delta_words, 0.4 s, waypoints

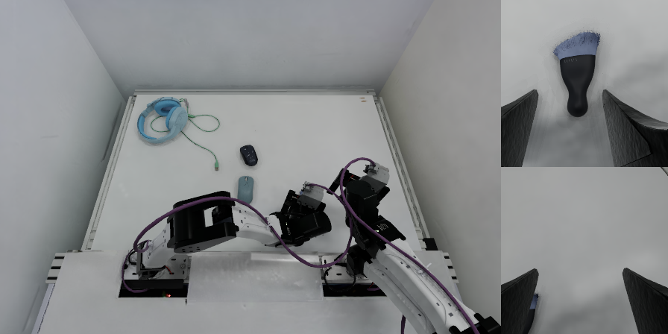R 323 742 345, 31 40 86, 91 13 -39, 92. L 174 818 308, 34 46 82, 92 4 -40, 67. Camera 856, 0 87 49, 100 0 0

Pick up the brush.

R right 0 L right 5 down 18 near 5 tipright 1 close 1
